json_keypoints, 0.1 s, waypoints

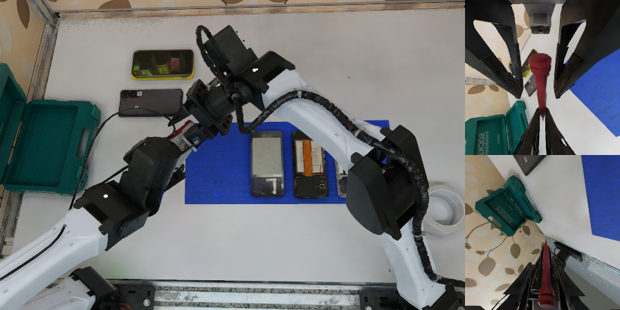R 322 147 170, -24 79 -56, -46 -60 -65, 36. L 299 186 144, 80 3 -60, -47 -60 -65, 10. Camera -1 -5 847, 36 7 -93, 2 -100 -6
{"right": {"points": [350.4, 51.9, 236.8, 334.5, 164.1, 188.2, 308.6, 130.4, 151.5]}, "left": {"points": [203.3, 182.1, 216.1, 291.9, 176.8, 134.0, 305.9, 194.7, 153.3]}}

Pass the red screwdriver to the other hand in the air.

{"right": {"points": [349.8, 53.9, 234.6, 336.2, 165.5, 184.1, 310.2, 131.9, 147.8]}, "left": {"points": [204.5, 181.8, 216.1, 294.0, 179.2, 135.5, 304.8, 193.2, 150.3]}}
